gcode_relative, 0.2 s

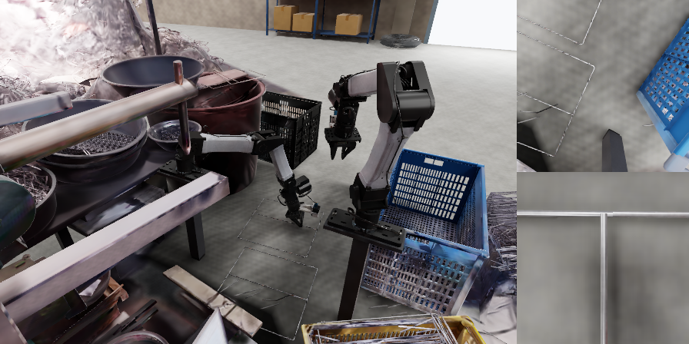R -359 3 26, -3 35 -94, 99 11 1, 3. L -197 164 507, -16 -10 -98, -50 87 -1, 31. Camera 744 374 1013, -75 -40 -52, -47 88 0

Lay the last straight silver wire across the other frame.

T1 G91 G1 X-0.3 Y0.3 Z-2.9 A0.0 B0.0 C0.1 S0.0
T2 G91 G1 X0.0 Y0.0 Z0.0 A0.0 B0.0 C0.0 S31.3
